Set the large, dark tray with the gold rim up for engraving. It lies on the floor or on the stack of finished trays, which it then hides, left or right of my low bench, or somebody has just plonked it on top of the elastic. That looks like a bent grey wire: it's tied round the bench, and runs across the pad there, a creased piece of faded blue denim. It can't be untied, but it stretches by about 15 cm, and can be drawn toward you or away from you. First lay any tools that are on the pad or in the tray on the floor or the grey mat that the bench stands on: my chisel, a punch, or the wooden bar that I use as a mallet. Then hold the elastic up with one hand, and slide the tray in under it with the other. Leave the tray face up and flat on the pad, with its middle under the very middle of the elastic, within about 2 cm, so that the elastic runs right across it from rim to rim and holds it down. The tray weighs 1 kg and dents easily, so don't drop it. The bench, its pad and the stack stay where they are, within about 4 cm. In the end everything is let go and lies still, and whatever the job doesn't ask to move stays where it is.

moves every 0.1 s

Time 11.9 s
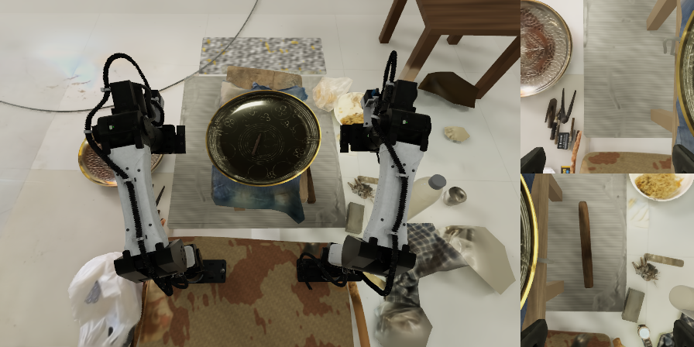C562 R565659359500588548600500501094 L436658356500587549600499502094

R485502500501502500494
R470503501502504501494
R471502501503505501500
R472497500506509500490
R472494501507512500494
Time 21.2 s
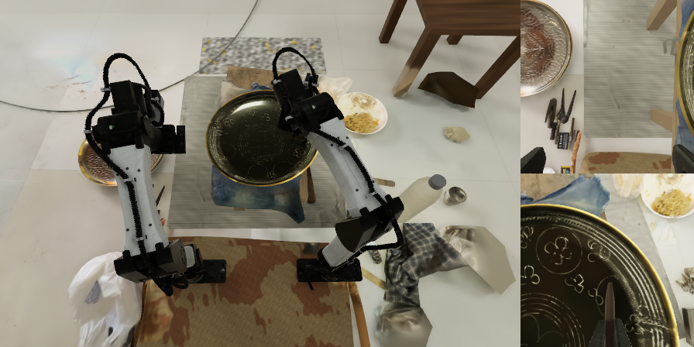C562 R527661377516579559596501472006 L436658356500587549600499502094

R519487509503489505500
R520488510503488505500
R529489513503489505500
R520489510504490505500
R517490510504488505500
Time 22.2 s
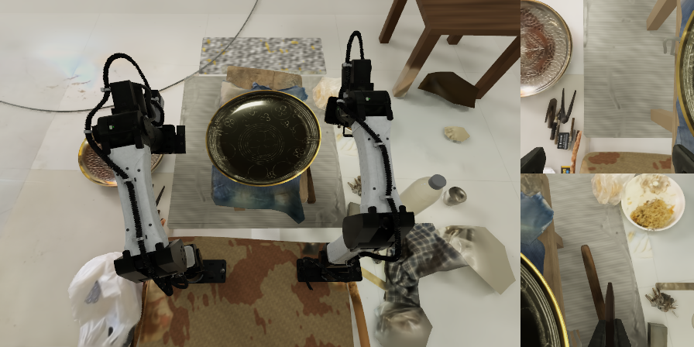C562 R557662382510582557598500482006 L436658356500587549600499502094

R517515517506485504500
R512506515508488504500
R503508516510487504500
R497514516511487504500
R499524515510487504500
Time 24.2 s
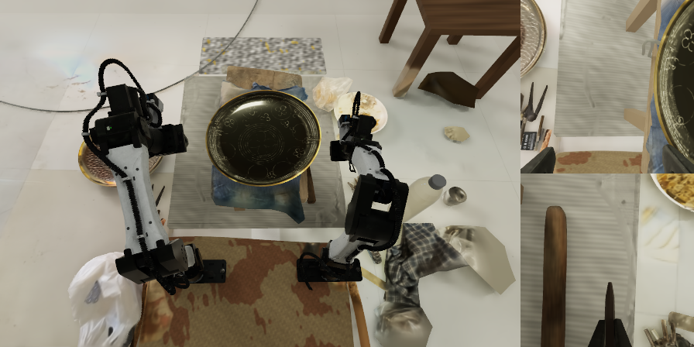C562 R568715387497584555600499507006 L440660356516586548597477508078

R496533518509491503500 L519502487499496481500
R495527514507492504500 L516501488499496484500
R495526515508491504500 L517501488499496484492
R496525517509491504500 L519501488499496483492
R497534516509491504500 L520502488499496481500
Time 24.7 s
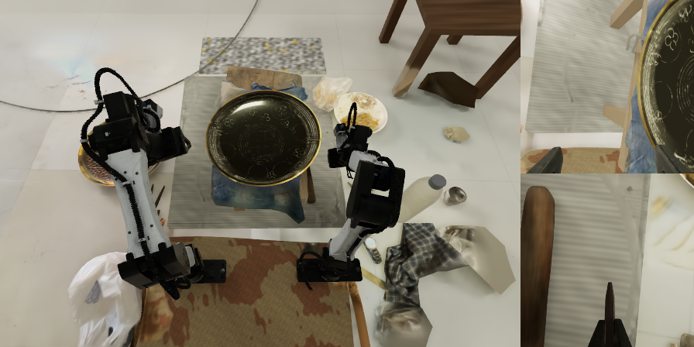C562 R569730389495584554599498512007 L444661353528583548591462513069

R495527512507492504500 L517501490499497484500
R494526512508492504500 L519500490500496481493
R494525514509493504500 L522501489500495478493
R494520513509494505500 L519500490500496481500
R493523509507494505500 L521497492501495479492
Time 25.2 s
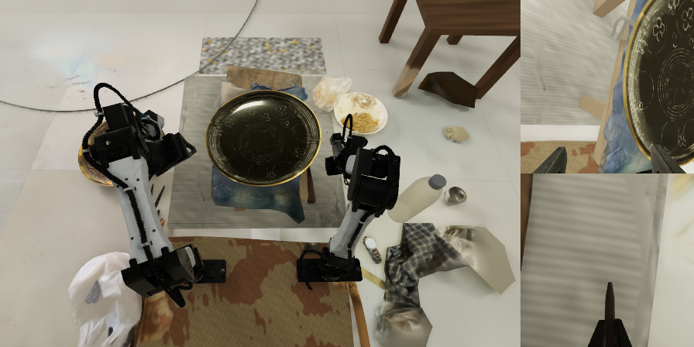C562 R570743390493584553599498516007 L449664350540579547582447519062

R493520510508495505500 L522497493502495476492
R493513511509495505500 L525499491501494473489
R493506507507496505500 L526498491502493472493
R493497507507496505522 L527495493503493471489
R493496506506496505522 L526495493503493470493
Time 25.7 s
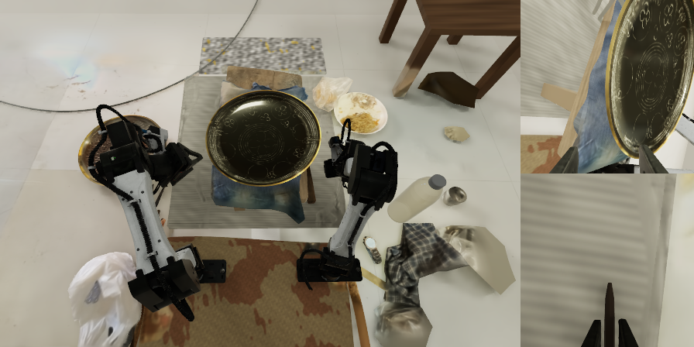C562 R570749391493583555599497517020 L457666346558565550560425528043

R493497505506496505514 L524493495503494471490
R492498504505496505500 L522493496503494473494
R493498503504496505500 L516491498503496480500
R493499502503497504500 L510490499503498487500
R495491499501498503500 L506490501503499492500
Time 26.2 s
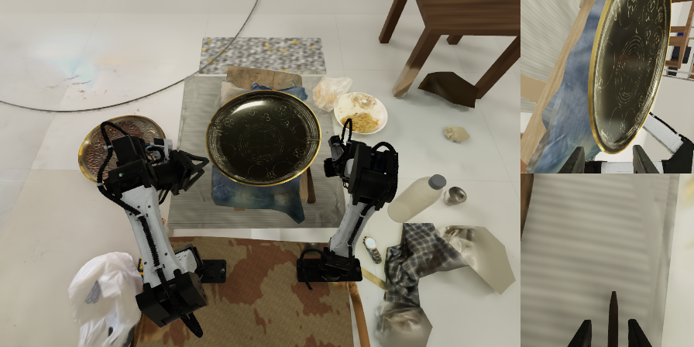C562 R569748393489580559598499519027 L462666344567552553541414532036

R497484497 L504493500503500494500
R499478497 L504494499502500495500
R501478497 L504495499502500496500
R501475498 L503496498502500497500
R501476498 L502498499
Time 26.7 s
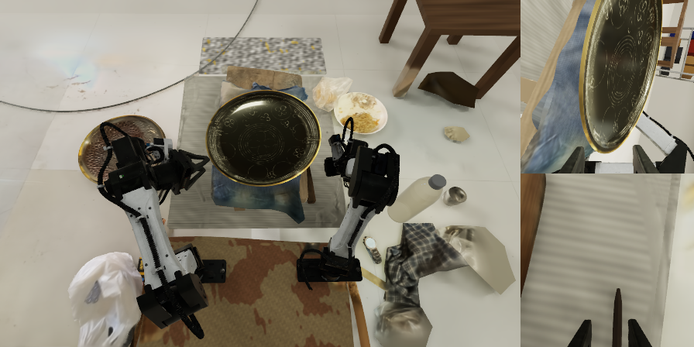C562 R568745392487580559598501520027 L463665345569548555537412530036

R501477498
R502477499
R502477499
R502477500
R502475501
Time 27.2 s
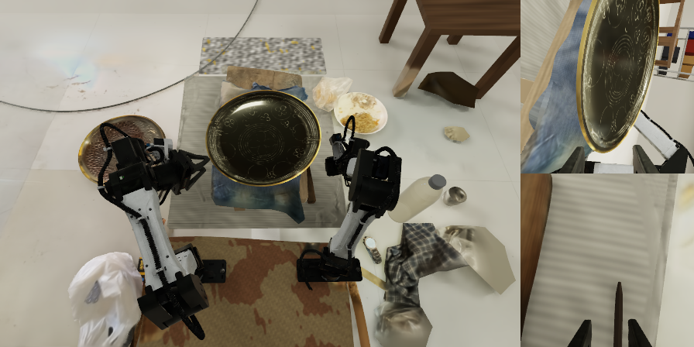C562 R568742390487581558598502520027 L463664345569546555536411529036

R501477502
R502479503
R502481504
R502482505
R502482505
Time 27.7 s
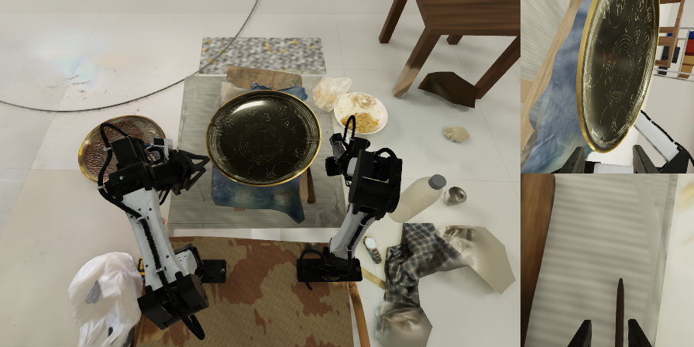C562 R568741389486581557598502520027 L463665345569547555536411530036

R502481506
R502483506503500499500
R502489504
R501497501
R500502498
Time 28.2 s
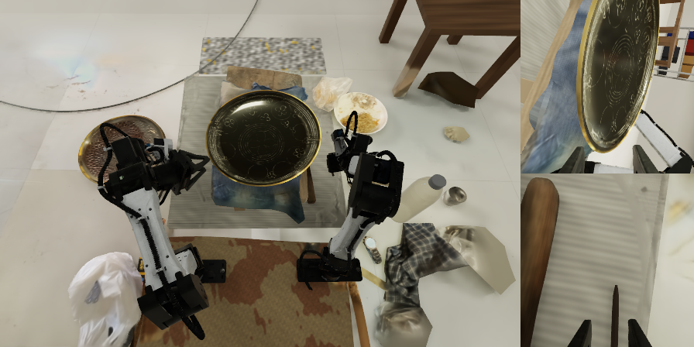C562 R569736391487580559598501520027 L463665345569547555536411530036

hold
hold
hold
L504510504
L508520508
L511526512
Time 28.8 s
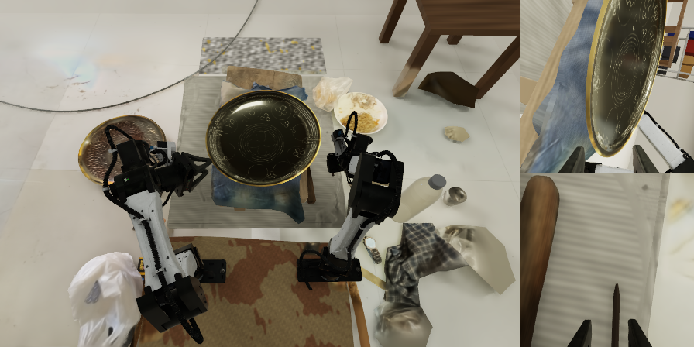C562 R569736391487580559598501520027 L465669345570547554535412531036

L511525516
L510518521503498503500
L511514524503498503500
L512506526504497503500
L513502526504496503500
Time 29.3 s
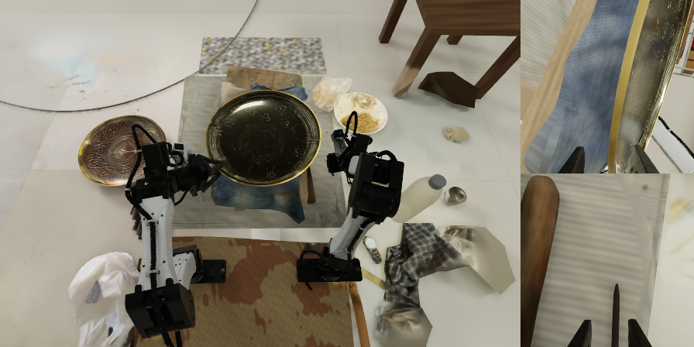C562 R569736391487580559598501520027 L472678349572548551536412532036

L513500526504496502500
L513500527503495502500
L506502521502495502500
L501503516501495502500
L495506510500495502486
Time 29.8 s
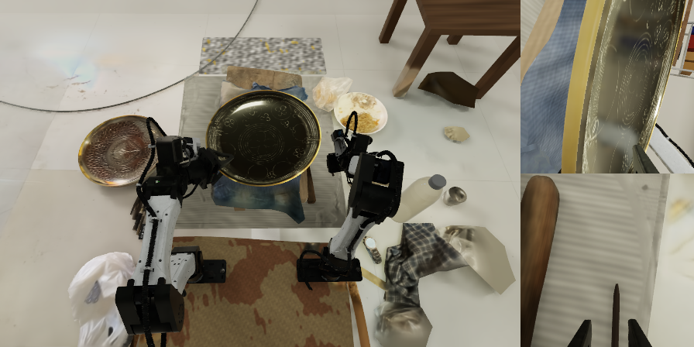C562 R569736391487580559598501520027 L477678354572546553535411529036

L495508507500497502486
L495509505500498502480
L494508504501498502487
L495506504502498502485
L496503505502499503491
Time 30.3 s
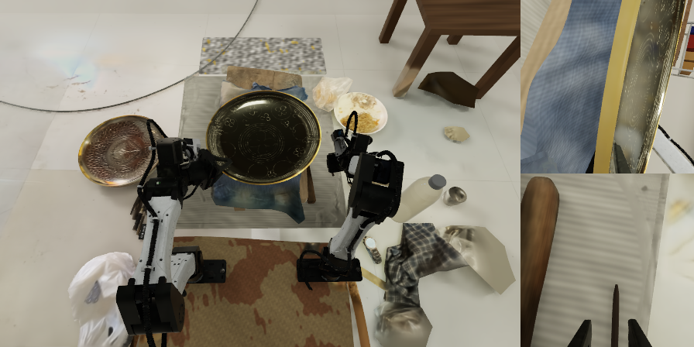C562 R569736391487580559598501520027 L477679355572545553535411528007

L496506503499498502494
L495508502498498503494
L495509503498498503494
L495509503498497503494
L496508502498498503494
L495504502499498502494
L495499501
R496487497501495500500 L495494501
R492472495502490501500 L494491501500498501494
R491469494502489501500 L495490500
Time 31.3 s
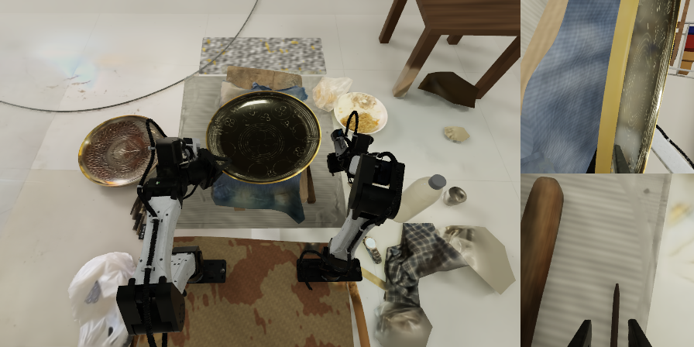C562 R568734390485579559597500524027 L477679355572544553534410528007

R487460494503486502500 L495487500501498500494
R484456494503484503500 L495485500
R482453491503482504500 L494482500
R481450489503481504500 L494480500502498500495
R479450487502480504500 L494478500503498500495
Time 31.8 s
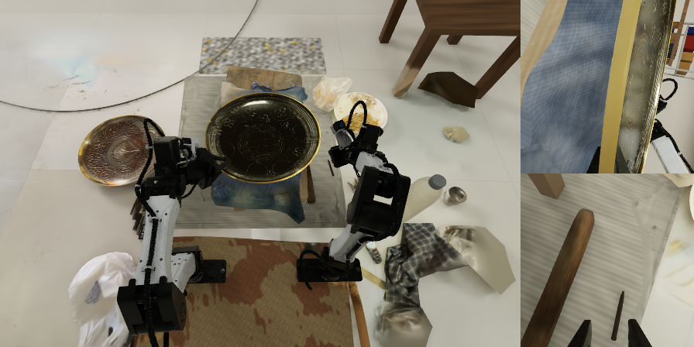C562 R565718390475575561591498540027 L477677354573544553533410530006

R478452486501479504500 L495476500504498500495
R478452484501479505500 L494473498505497500495
R478452482501479505500 L493470496506496500495
R477452481500480505500 L493467494507495500495
R476451480501479505500 L491465488508493500495
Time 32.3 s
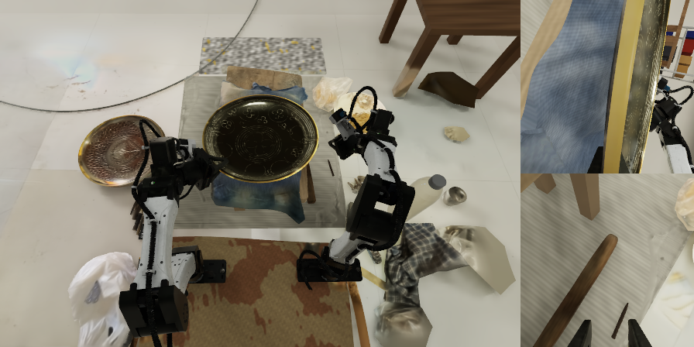C562 R560700389461571558580496560027 L475676353572544554531411533006

R476450479501479505500 L491462484509492500496
R476451478500479506500 L491460481510491499496
R476451477500479506500 L491459480510490499496
R475452476499479506500 L493458478511491499496
R475459475498480507500 L495457479512492499496
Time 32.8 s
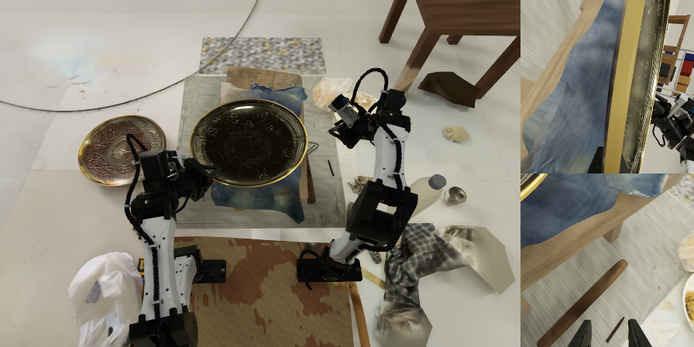C562 R555680387449567554564489576027 L470674345562547562528412539005

R471467472496477508500 L495456473513490499496
R466475470494475509500 L494456469513488499496
R470486473492480508500 L497457475513491499496
R467494471492480509500 L499456477513491499496
R464498470492480509500 L501455479513493498496
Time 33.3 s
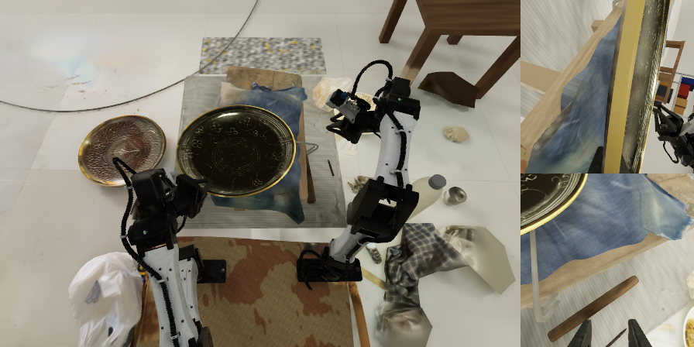C562 R549671382437565542546488588027 L465673335551549571524413544005

R462499473492480509500 L501455479514493499496
R470498478493485508500 L502458484514495499496
R474498480493488507500 L507459490515500499496
R477499482493490507500 L510459495515504500496
R476500483493490507500 L511459498516505500496
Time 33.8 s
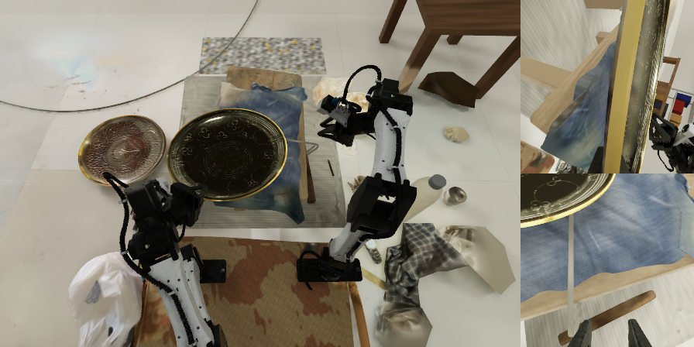C562 R542672378430564532533489594027 L463672331543550575518414548005

R478501484493491507500 L511459498516506501496
R479502484492492507500 L511460499517506501496
R480503484492493507500 L511459499517506501496
R479504483491493508500 L511460501517506501496
R480505483490493508500 L511461502517506501496
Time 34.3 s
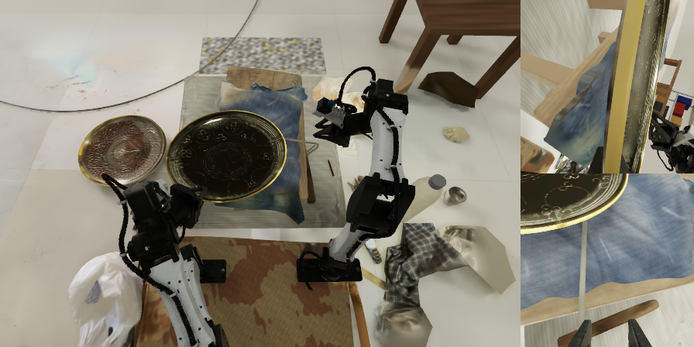C562 R538672377428563528526487596027 L463671329542552575516415550005

R483505484490495507500 L510463504518507501496
R485504485490496507500 L509466506518507502496
R486504486489497507500 L509468507518508502496
R487503487490497507500 L509471508517509502496
R487503487489497506500 L507473509515508502496
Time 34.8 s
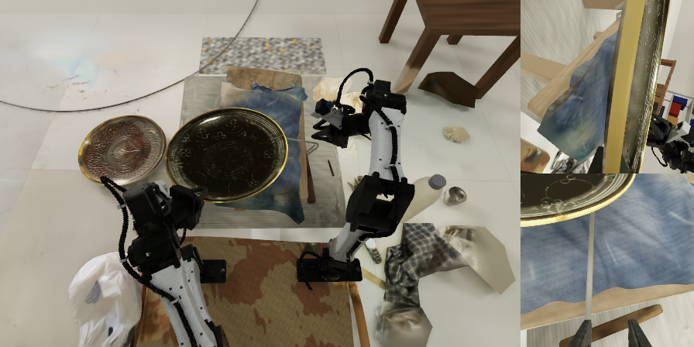C562 R537672376426562525524489596027 L464668328543549576515413547005

R489503488490498505500 L506476510514507502496
R493502490492499504500 L503479509513506503496
R496500493495500502500 L500484509511504503496
R499500496497500501500 L498489507508502503496
R500501498 L496493507506500504496
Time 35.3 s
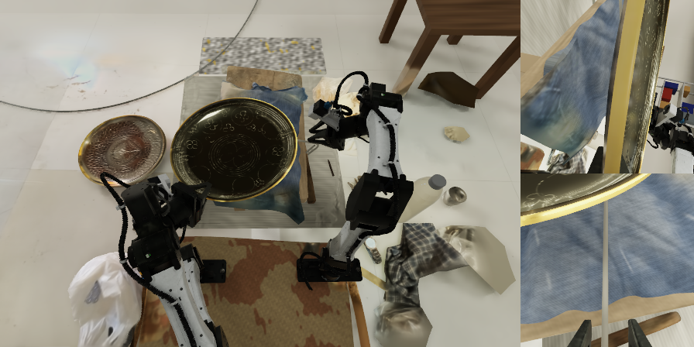C562 R534673374423560520523497597027 L467663328549541577517409538005

L494495507504499504496
L494496507504498504496
L494496506503498504496
L494496506503498504496
L494497506503498503496
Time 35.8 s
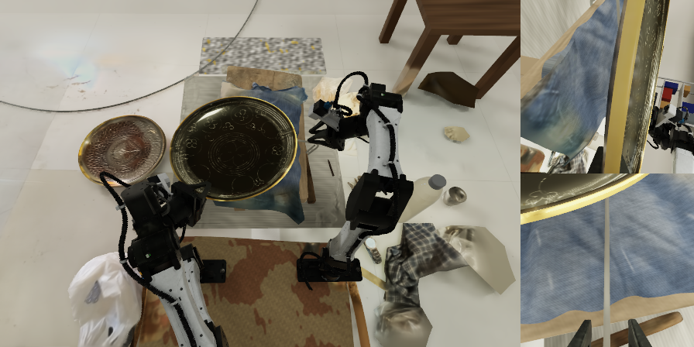C562 R534673373423560519523498597027 L466663329548541577518409537005

L495497506503498503496
L496496505503499503496
L496496505503499502496
L497495505504499501496
L498495505504500501496
L498495504504500501496
L498495505504500501496
L498495504504500501496
L498495504504500501496
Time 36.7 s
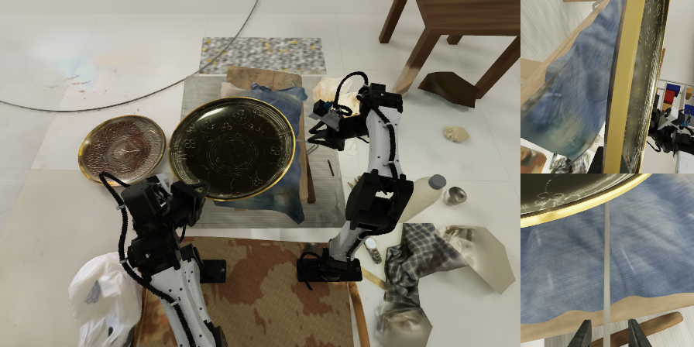C562 R534673373423560519523498597027 L466663329547542578518409538006

L498495504504500501496
L499495504504501501496
L500495504504502501496
L501495504504502501496
L501495503504502502496
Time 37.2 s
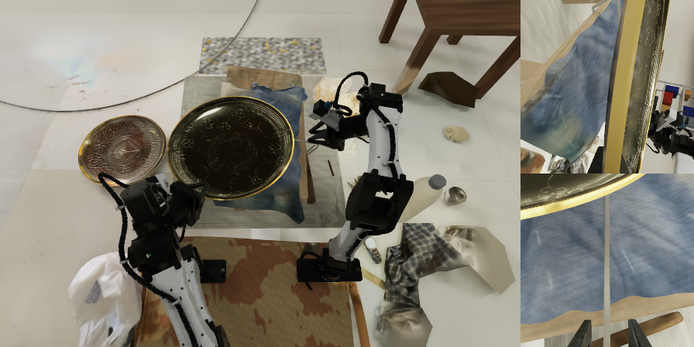C562 R534673373423560519523498597027 L465663329546542578518409538006

L500495504503501502496
L499495504503501502496
L498495504503500502496
L496496505503499502496
L497495505503499502496
L496495505503499502496
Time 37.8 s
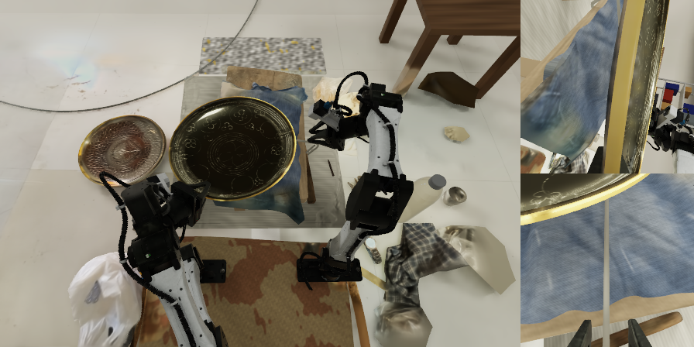C562 R534673373423560519523498597027 L466663329548541578518409537006

R495506501 L496496505503499502496
R491511501499500500500 L496496505503499502496
R487515502 L497495504504499502496
R486513503499501500500 L497495504504499502496
R486511504 L497495504504499502496
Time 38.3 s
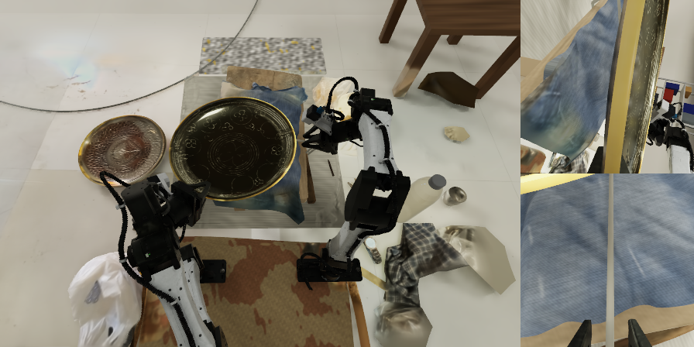C562 R531679374422560516521501598027 L466663329548542577518409538006

R487509504500503500500 L497495504504499502496
R491503504502503500500 L497495504504499502496
R495497503503502499500 L497495504504499502496
R498491502504502499494 L497495504504499502496
R499489500504501499494 L497495504504500502496
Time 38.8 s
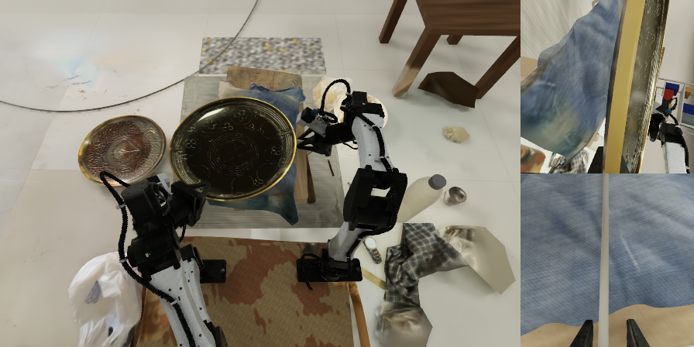C562 R528684375422560516523504597024 L466663329548542577518409538006

R499489499503501499488 L497494504504500503496
R499489498503501499488 L498494504504500503496
R499490498503501499490 L500494503504501503496
R500491499503500500493 L499494503504501502496
R500495500502500500494 L499493504505501502496
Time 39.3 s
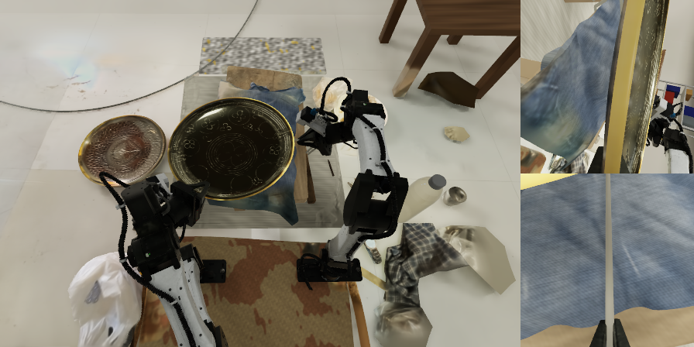C562 R527682375422560518523501597005 L465664329546542578518410539006

R500499501500500500495 L499493504505501502496
L500493503505501502496
L500493503505501502496
R501493501500500500504 L499493504504501502496
R502487502 L499494504504501502496
R502483504 L499493504504501502496
R503483507 L499493504505501502496
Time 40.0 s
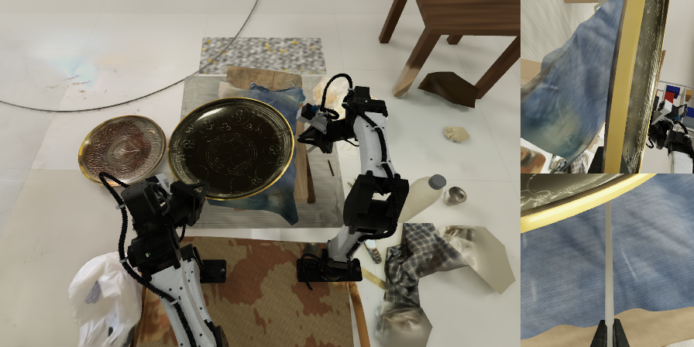C562 R527678374423561518523500597004 L465664329546542578518410539006

R504487511 L499493504505501502496
R505492516 L499493504505501502496
R505494518501500500500 L500493503504501502496
R505493521503500500500 L499494504504501502496
R505491523506500500500 L498494504504500502496
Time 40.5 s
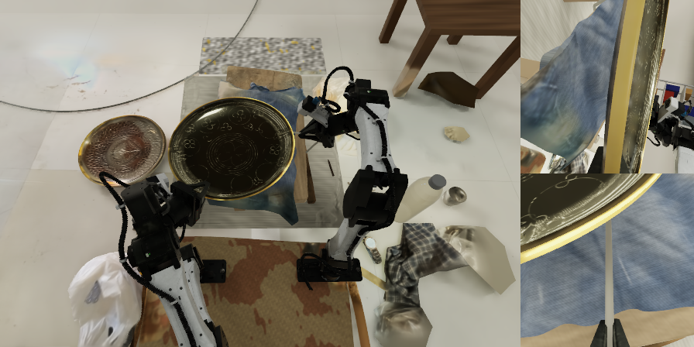C562 R527674376422561514523507597004 L465663329547542578518409538006

R505490527507500500500 L498494504504500502496
R505492525508500500500 L498494504504500502496
R505494523509500500500 L498494504504500502496
R504496520509500501500 L498494504504500502496
R504497519509500501500 L498494504504500502496
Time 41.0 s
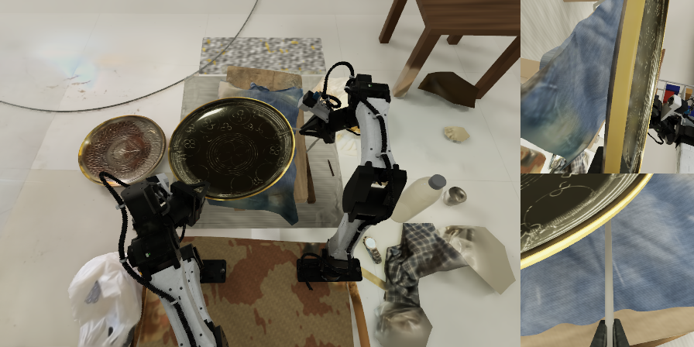C562 R528673378423562514523508597004 L465663329547542578518409538006

R504497519509500501500 L498494504504500502496
R504497519509500501500 L498494504504500502496
R504497518509500501500 L498494504504500502496
R503497516509500501500 L498494504504500502496
R503496514508500501500 L498494504504500502496
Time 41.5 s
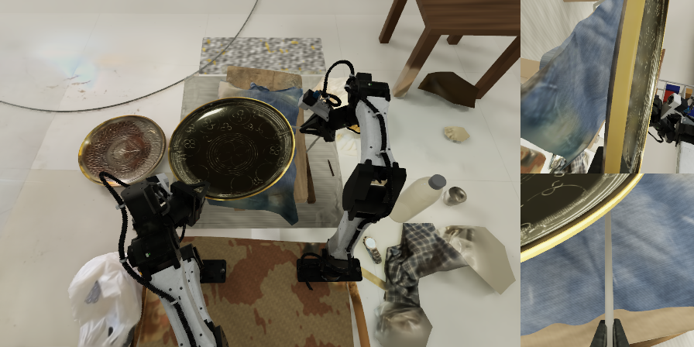C562 R528673380423562515523506597004 L465663329547542578518409538006

R502496512507500501500 L498494504504500502496
R502497509506500501500 L498494504504500502496
R501498505504500501500 L498494504504500502496
R500498502 L498494504504500502496
L498494504504500502496
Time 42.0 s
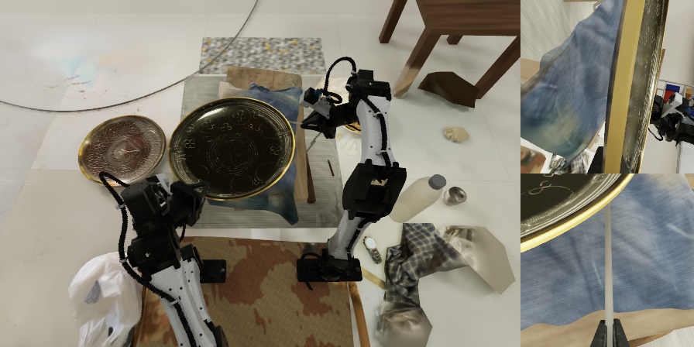C562 R529672383423561519523498597004 L465663329547542578518409538006

R500500497 L498494504504500502496
R499500497 L498494504504500502496
R499500497 L498494504504500502496
R499500497 L498494504504500502496
R499500497 L498494504504500502496
R499500497 L498494504504500502496
R499500497 L498494504504500502496
R499500497 L498494504504500502495
R500499502 L498494504504500502496
R502498508500500501500 L498494504504500502496
R502497513501500500500 L498494504504500502495
R503496516502500500500 L498494504504500502495
R503494517504500499500 L498494504504500502495
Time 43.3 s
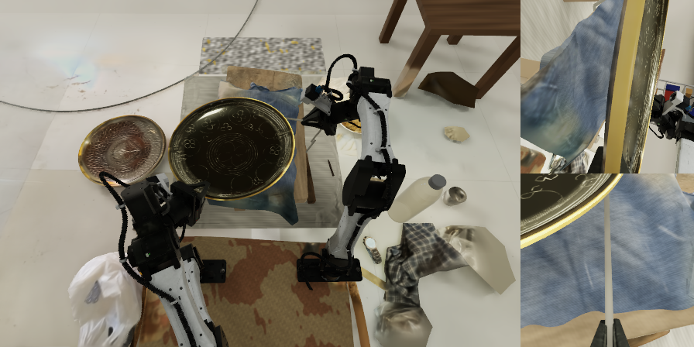C562 R530671386422560519523498597004 L465663329547542578518409538006

R503494517505500498500 L498494504504500502495
R503492516506500498500 L504496502504506504495
R503491515506500498500 L510498500505511506495
R503490514507500497500 L516502498505516508495
R503489514508500497500 L518506498505518508495
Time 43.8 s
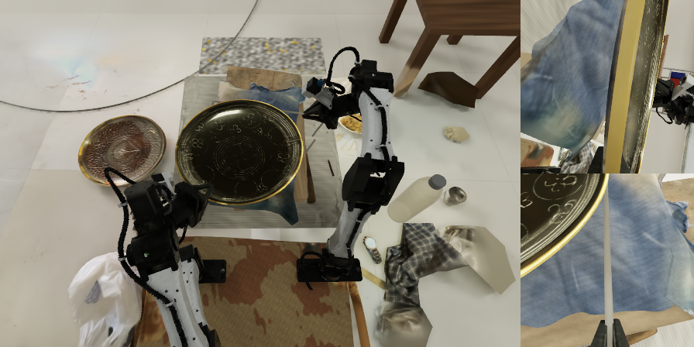C562 R530669389423560522523495597004 L468663328552542574524409535006

R503492513507500497500 L511506501504512507496
R503495511506500497500 L504509504504507505495
R503498510505500497500 L500508507504503505495
R503498510505500497500 L499508507505502504495
R503498510505500497500 L499504506505501504495
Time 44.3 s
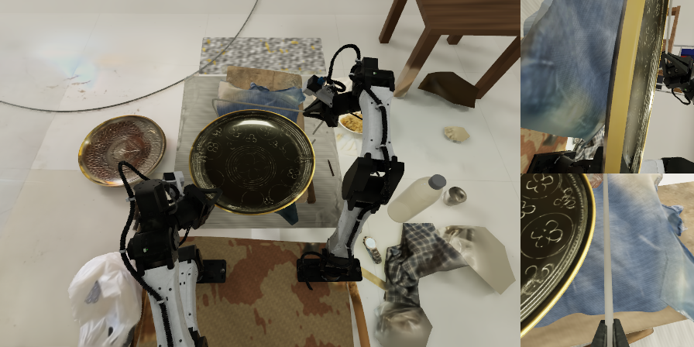C562 R531667390423559523523493597004 L473668326562544565532410531006

R503498509505500497500 L498503506505500503495
R502499508505500498500 L498502506505500503495
R502500507504500498500 L498504506505500503495
R502500507504500498500 L499505506504500502495
R502500506504500498500 L498504506504500502495
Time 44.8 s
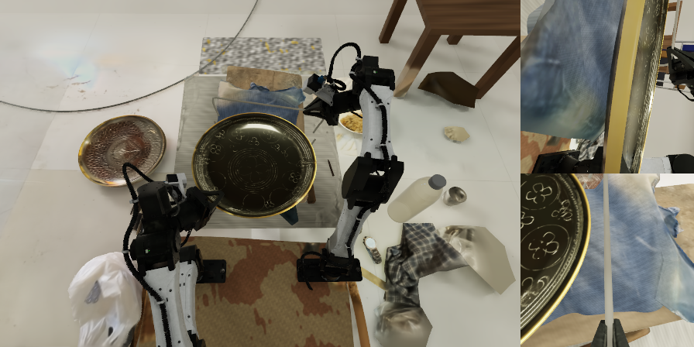C562 R531666391423559523523492597004 L474672326563544564533410529006

R502501505504500498500 L497501506504499502495
R502501505503500498500 L496497507504498502495
R502501505503500498500 L497496506505499502495
R502501504503500498500 L496496507505498502495
R501501504503500498500 L496496506504498502495
